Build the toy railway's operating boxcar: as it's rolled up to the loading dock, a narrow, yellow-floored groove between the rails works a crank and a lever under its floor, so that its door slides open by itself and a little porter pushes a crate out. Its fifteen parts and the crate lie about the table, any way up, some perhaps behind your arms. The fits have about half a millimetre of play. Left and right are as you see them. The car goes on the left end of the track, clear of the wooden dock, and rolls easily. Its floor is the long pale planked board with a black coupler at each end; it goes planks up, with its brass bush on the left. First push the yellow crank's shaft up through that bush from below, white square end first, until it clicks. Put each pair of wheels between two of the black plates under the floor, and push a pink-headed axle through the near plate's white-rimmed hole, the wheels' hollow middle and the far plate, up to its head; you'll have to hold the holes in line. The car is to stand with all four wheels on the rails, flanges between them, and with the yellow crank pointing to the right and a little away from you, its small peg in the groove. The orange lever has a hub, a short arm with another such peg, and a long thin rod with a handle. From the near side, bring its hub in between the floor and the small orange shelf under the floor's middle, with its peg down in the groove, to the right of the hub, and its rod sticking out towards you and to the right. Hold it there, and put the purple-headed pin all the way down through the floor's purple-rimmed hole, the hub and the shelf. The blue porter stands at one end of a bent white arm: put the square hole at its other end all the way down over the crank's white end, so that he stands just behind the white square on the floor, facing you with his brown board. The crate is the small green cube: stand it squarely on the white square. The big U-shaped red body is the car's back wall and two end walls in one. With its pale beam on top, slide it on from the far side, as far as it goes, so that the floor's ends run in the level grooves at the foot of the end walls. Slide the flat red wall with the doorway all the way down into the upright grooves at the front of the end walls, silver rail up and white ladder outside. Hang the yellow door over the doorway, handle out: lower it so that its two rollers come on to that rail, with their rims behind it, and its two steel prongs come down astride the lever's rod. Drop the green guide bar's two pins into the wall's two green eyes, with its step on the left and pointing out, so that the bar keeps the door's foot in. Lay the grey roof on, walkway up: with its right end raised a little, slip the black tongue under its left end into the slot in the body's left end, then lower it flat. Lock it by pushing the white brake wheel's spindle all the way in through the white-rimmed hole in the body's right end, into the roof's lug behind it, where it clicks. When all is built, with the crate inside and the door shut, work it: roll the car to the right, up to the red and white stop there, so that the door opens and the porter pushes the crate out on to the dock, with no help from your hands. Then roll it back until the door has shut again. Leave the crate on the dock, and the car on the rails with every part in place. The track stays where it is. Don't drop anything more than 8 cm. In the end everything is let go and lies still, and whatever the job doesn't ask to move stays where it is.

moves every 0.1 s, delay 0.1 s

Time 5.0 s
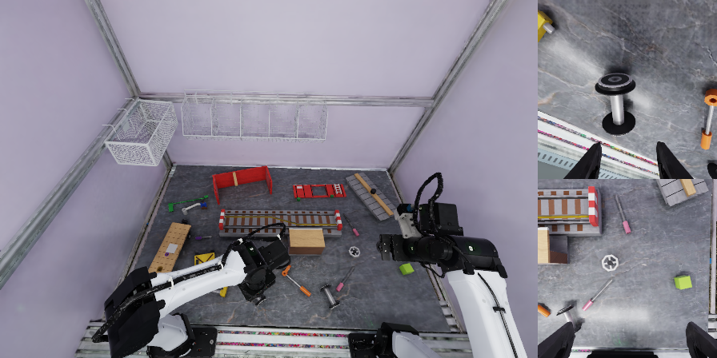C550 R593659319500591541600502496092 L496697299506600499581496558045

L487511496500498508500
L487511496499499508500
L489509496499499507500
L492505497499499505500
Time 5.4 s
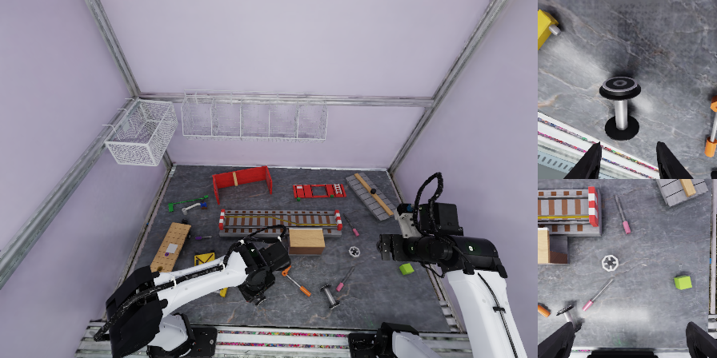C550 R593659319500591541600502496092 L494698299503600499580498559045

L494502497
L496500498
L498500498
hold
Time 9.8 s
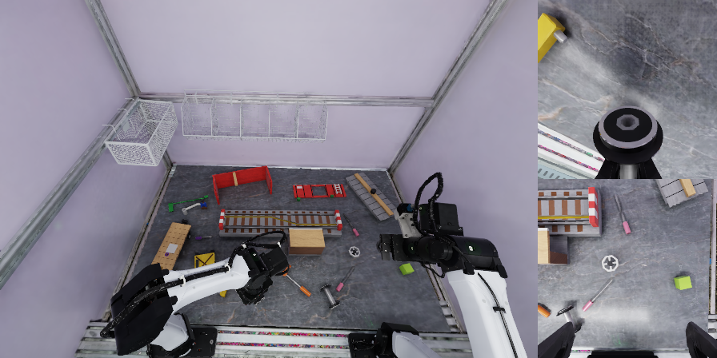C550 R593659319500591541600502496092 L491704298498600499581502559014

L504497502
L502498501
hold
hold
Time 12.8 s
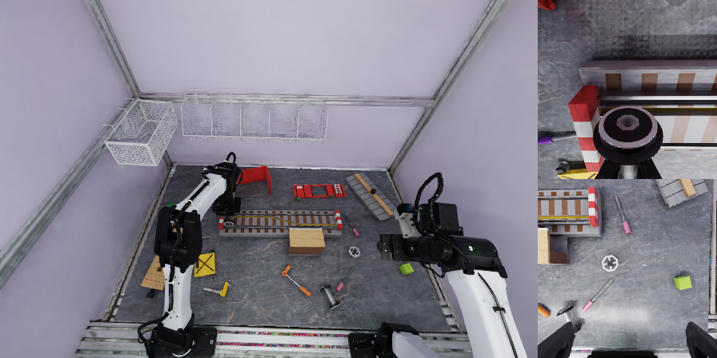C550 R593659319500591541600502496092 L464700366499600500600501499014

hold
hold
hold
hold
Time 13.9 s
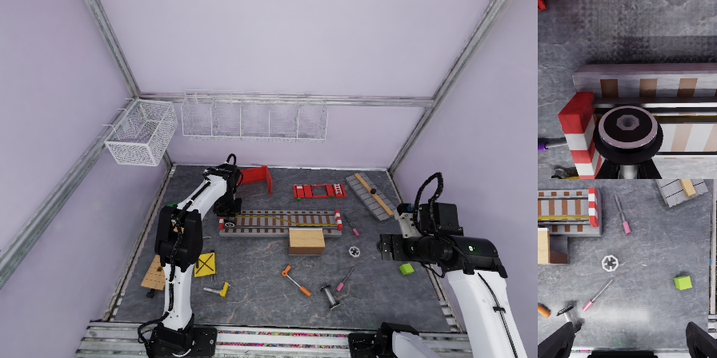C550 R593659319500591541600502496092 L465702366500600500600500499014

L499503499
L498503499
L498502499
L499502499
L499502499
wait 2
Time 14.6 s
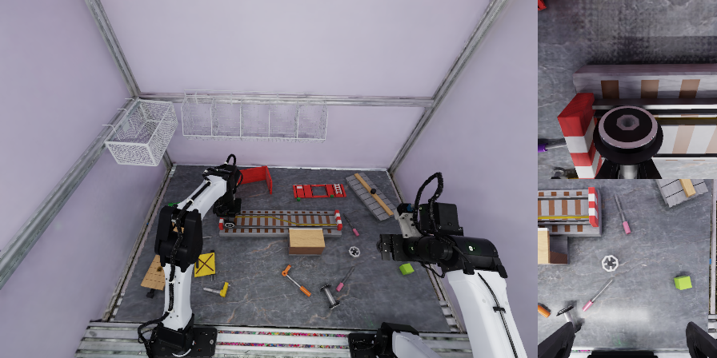C550 R593659319500591541600502496092 L465702366500600500600500499014

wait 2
L500500500500499500520
L500500500500499500520
L500500500500499500517
hold
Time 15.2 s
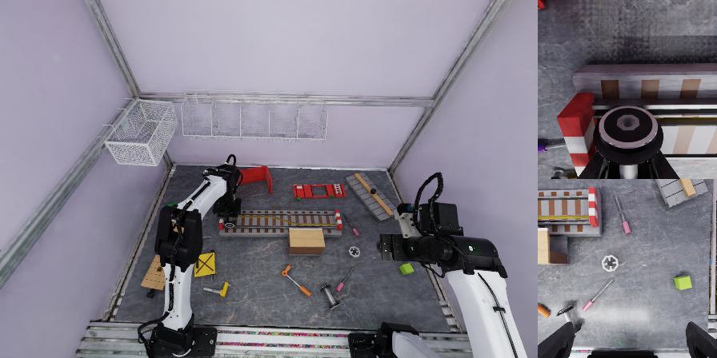C550 R593659319500591541600502496092 L464702366500600500600500499032

hold
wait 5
L499493497498500500500
L498486494
L498478492496501501500
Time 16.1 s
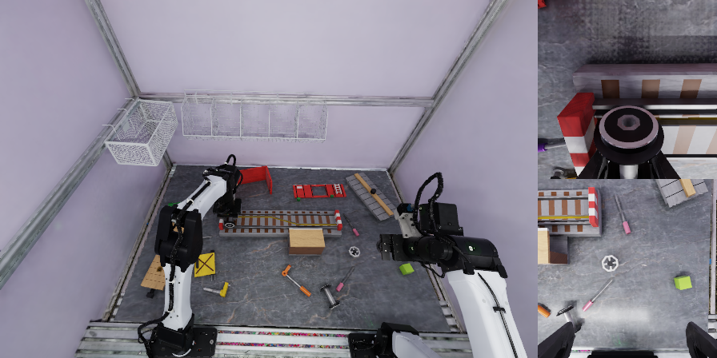C550 R593659319500591541600502496092 L464702366499600499600501499033

L498470491496501501500
L502460497500501500500
L504457500503501499500
L515458487505500499500
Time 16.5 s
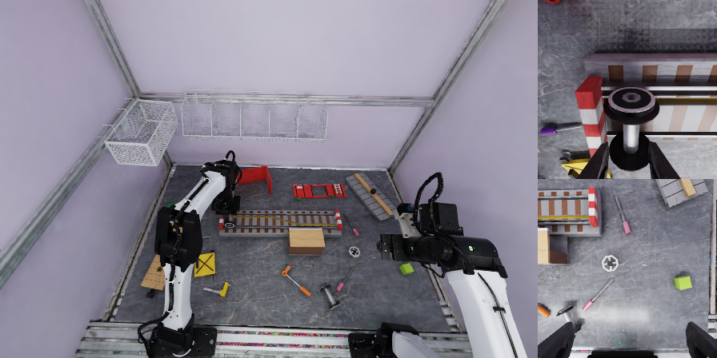C550 R593659319500591541600502496092 L464695365499600497600501500033

L526459474506498499500
L548461460507496498500
L567462455509494497500
L577469456509490495505
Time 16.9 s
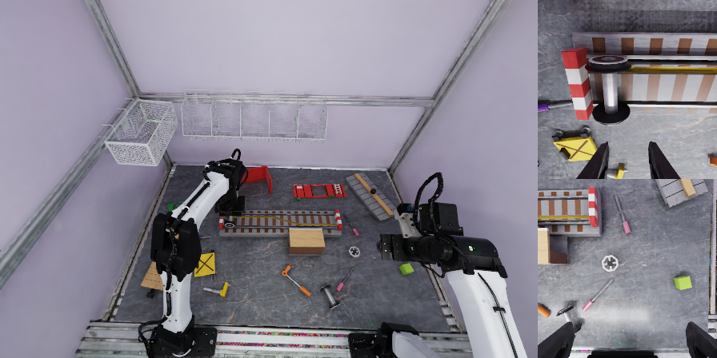C550 R593659319500591541600502496092 L472687357500600500600500501033

L578476459509487493505
L575482461508484492505
L574485460508483491500
L574485457507483489500
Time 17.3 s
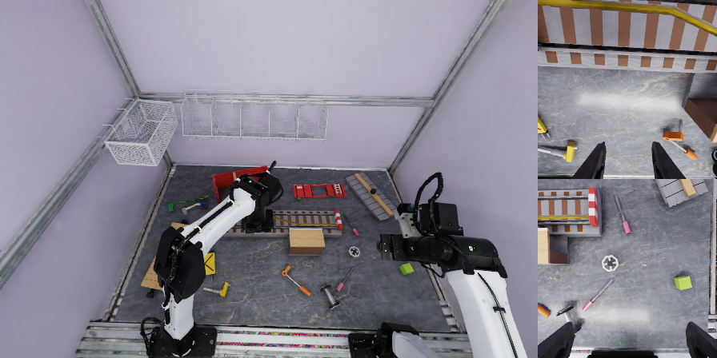C550 R593659319500591541600502496092 L498684341504600504600496507039

L573486455507483488500
L571488453506483487500
L569490452505484487500
L568495451503484486505
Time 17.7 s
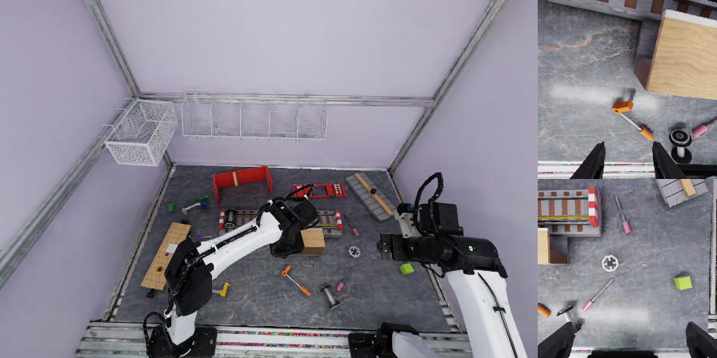C550 R593659319500591541600502496092 L521684322511599507598487517039

L568500451502484486505
L566513454501485488500
L564524456499486490500
L552531469500489493500
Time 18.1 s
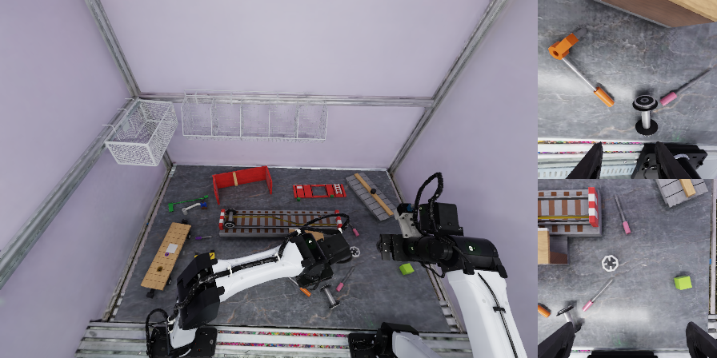C550 R593659319500591541600502496092 L541687303521597507594478527043

L541530481501490495500
L527520495502493496500
L517511502503495498500
L511500505504497497500
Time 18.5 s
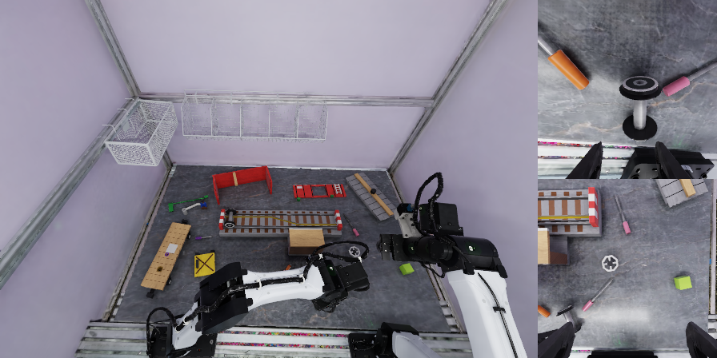C550 R593659319500591541600502496092 L551700294521598505591478534043

L509494504504498497500
L508491505504499497500
L506491504504500498500
L506491503504500498500
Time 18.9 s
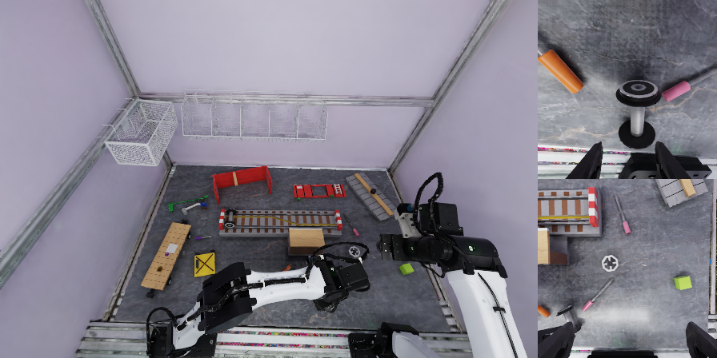C550 R593659319500591541600502496092 L552701294521597506590478537043

L506492503504500498500
L505492503503500498500
L504494502
L503496500
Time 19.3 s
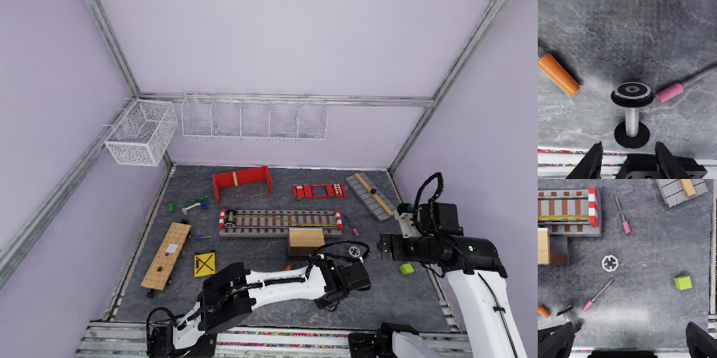C550 R593659319500591541600502496092 L553700295522597508590476537043

L501497499
L501498499
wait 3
L505508502501500499507
L511518504502500497507
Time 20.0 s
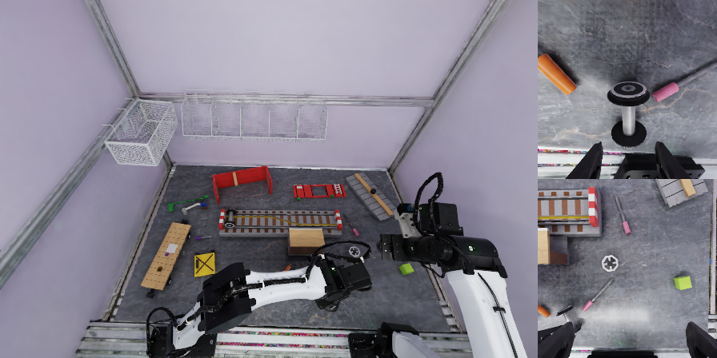C550 R593659319500591541600502496092 L553699296523597509590475536045

L511527505501499498500
L507537505
L499539503499499504500
L494535502499499505500
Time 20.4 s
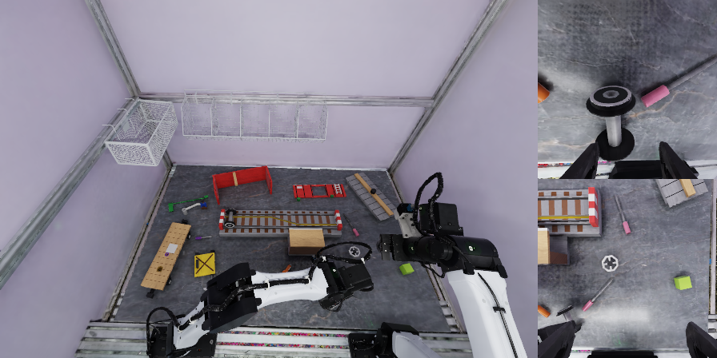C550 R593659319500591541600502496092 L558704297527596510589471536050

L494524502499499504500
L493517501499500503500
L493514501499500503500
L492514501499500504500
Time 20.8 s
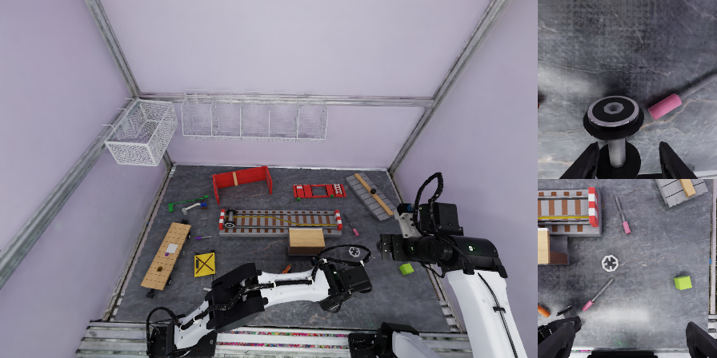C550 R593659319500591541600502496092 L558708297526596510589472536050

L492514500499499504500
L492513500499500504500
L492513500499500504500
L494509500
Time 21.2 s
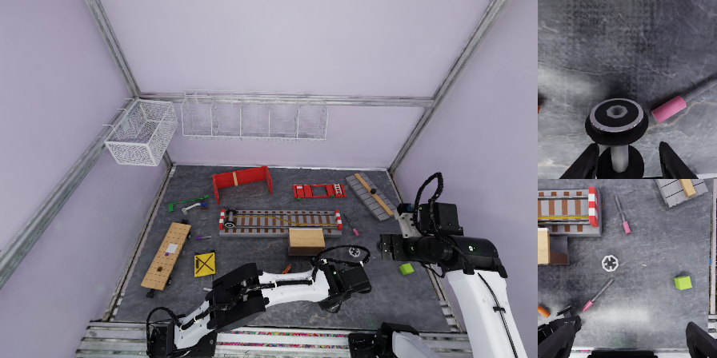C550 R593659319500591541600502496092 L557709297525596510589473536050

L497504500
hold
hold
hold
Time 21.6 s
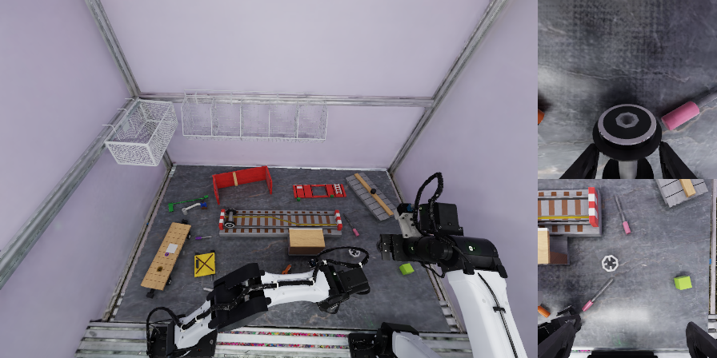C550 R593659319500591541600502496092 L556711296523597510590475536050

L499499501500500500460
L499499501500500500460
L499499500500500500469
L499499501500500500485
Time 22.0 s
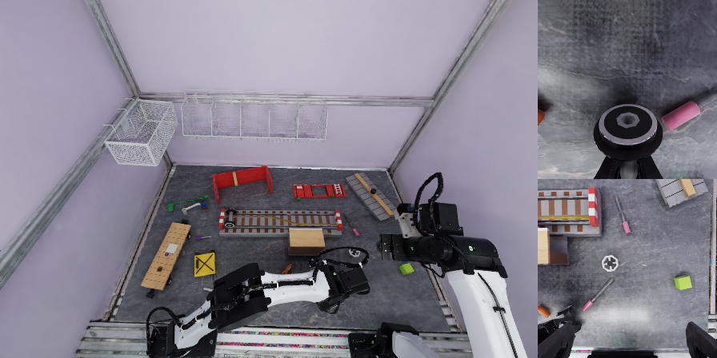C550 R593659319500591541600502496092 L556711296523597510590475536015

L499499501500500500486
L499499501500500500486
L497488499500500501490
L494477497499500503490
L498471498500500501490
L505466500501500497490
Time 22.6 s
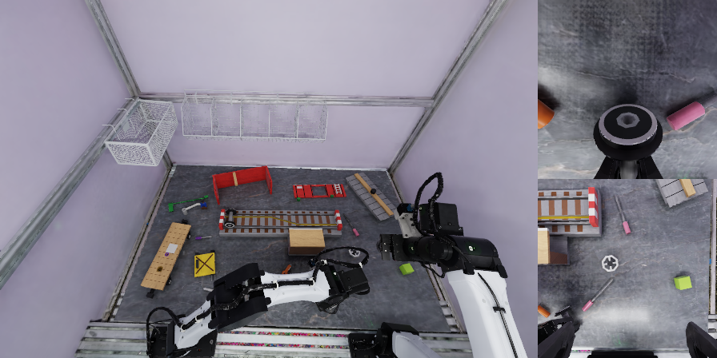C550 R593659319500591541600502496092 L555711296520598509591479536015

L509470501501500495490
L509474501501500494490
L509476501502500494490
L509477501502500494490
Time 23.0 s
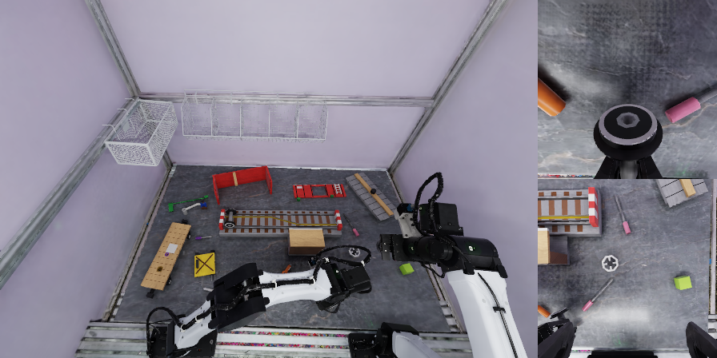C550 R593659319500591541600502496092 L554708296518598508591480536015

L509477501502500494490
L509477501502500494490
L510478502502500494490
L508484501501500495490
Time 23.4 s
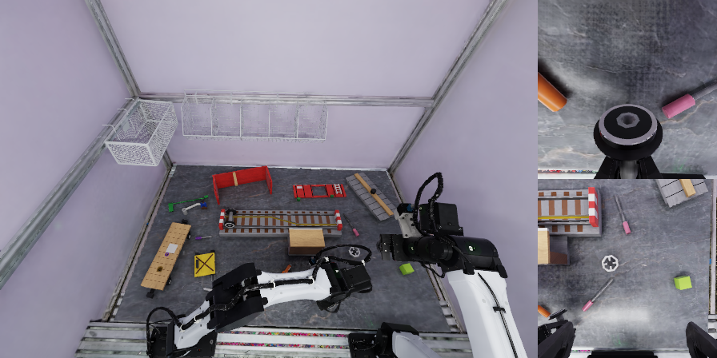C550 R593659319500591541600502496092 L555706296520598509591478536015

L505493500
hold
L500504499
L500504499
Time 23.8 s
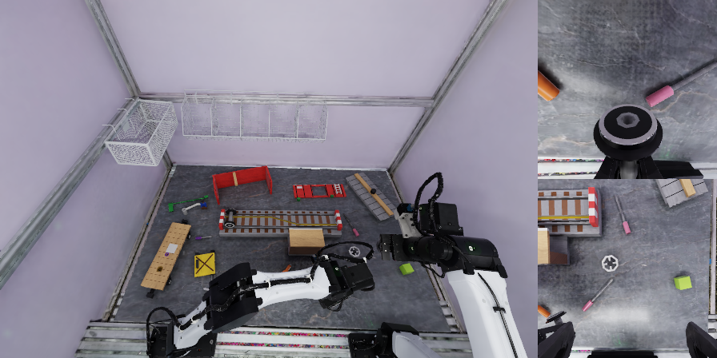C550 R593659319500591541600502496092 L556702297524597510590474536015

L500504499
L500504499
L500504500
L500504499
L500503499
L499503499
L499504500
L499504499
L499504499
L499503499
L499503499
L499503499
L499503499
L485491498498500504490
L472479496497501507490
L459460507497503507490
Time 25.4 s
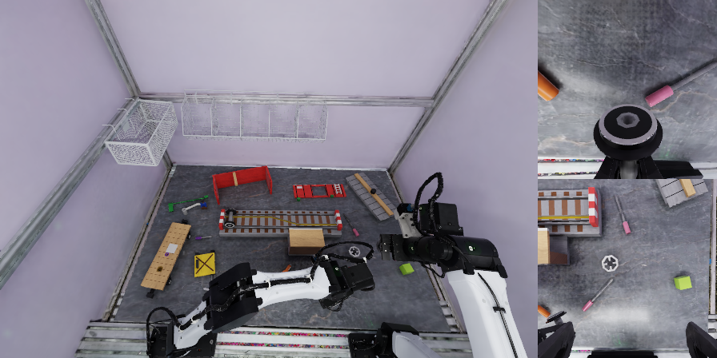C550 R593659319500591541600502496092 L556702296522597509590476536015

L451440520497505504490
L447431540498508501490
L446433551499512500490
L448446556499516499490
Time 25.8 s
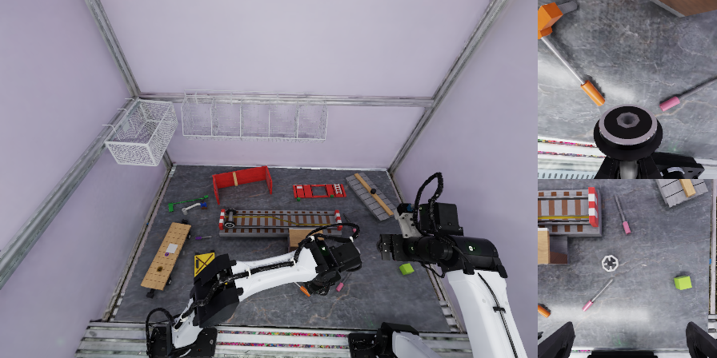C550 R593659319500591541600502496092 L543689305517598506592482536015

L447459556498519500490
L447470557498521499490
L449476559499522498490
L453490562501523497490
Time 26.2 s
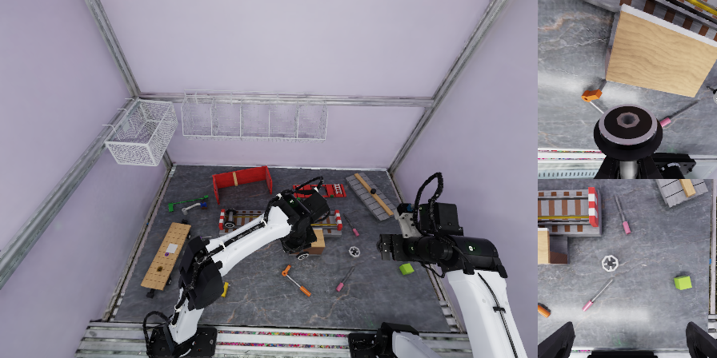C550 R593659319500591541600502496092 L527677329519598504594480527015

L456504564501523497490
L462521564502522496490
L468529566504520495490
L483536555505517495490
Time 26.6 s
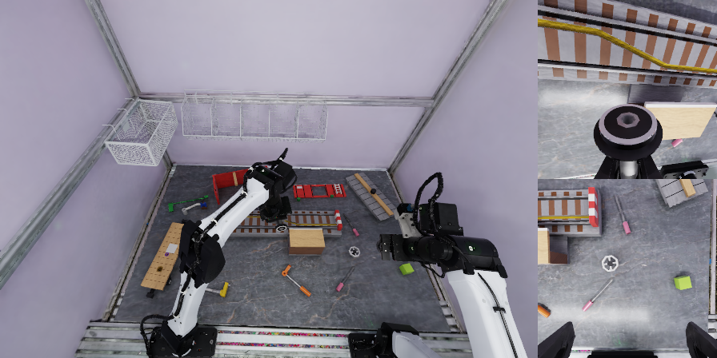C550 R593659319500591541600502496092 L512680353522598502597478514015

L498539546506514495490
L507533529505511496490
L512526518505509495490
L508517509503506496490
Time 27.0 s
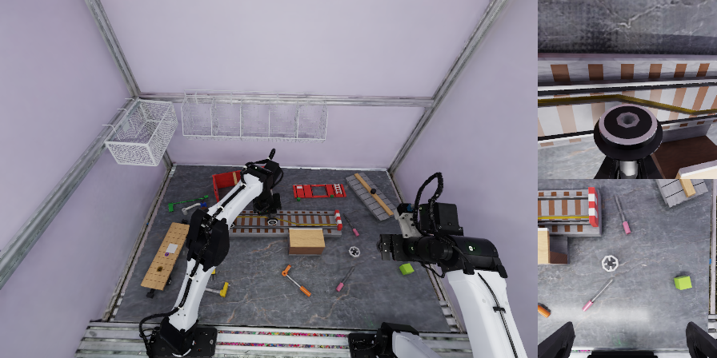C550 R593659319500591541600502496092 L508696366523597500597477503015

L504514501501504498490
L503509498500503498490
L503505498
L504500500
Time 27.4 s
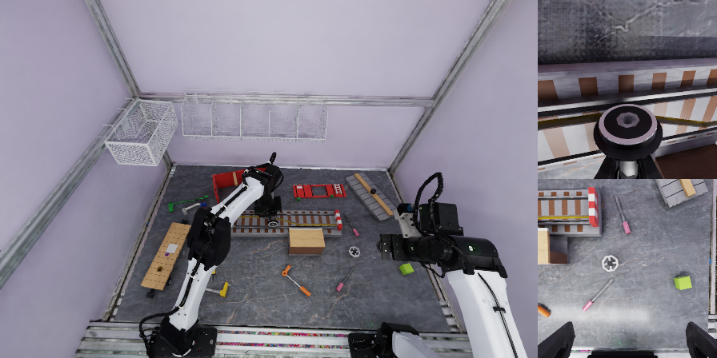C550 R593659319500591541600502496092 L508700366523597500597477501015

L505497501501502498490
L504496501
L504496500
L503496501
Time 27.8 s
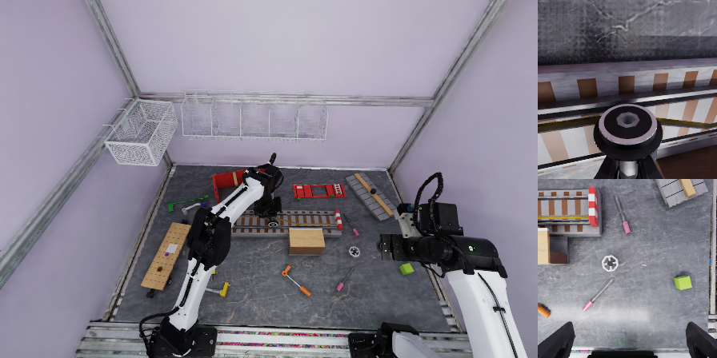C550 R593659319500591541600502496092 L508700366523597500597477501015

L503496501
L502497501
L501497501
hold
